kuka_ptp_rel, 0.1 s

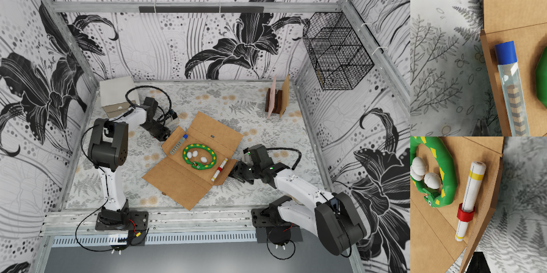R joints 25 61 20 -18 -31 49, 172 -133 45, 19 65 -74, -18 -71 -68, 0. L joints -12 118 79 -46 32 31, 364 141 27, -3 -50 -87, -70 -61 38, 0. Camera -151 1 936, 50 -3 -87, -3 -100 2

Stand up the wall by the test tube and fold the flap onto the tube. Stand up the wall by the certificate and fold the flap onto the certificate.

R: PTP_REL {A1 0.29, A2 1.74, A3 1.43, A4 -0.02, A5 -0.44, A6 -0.33}
L: PTP_REL {A1 -0.51, A2 0.04, A3 -0.19, A4 0.05, A5 0.05, A6 0.00}
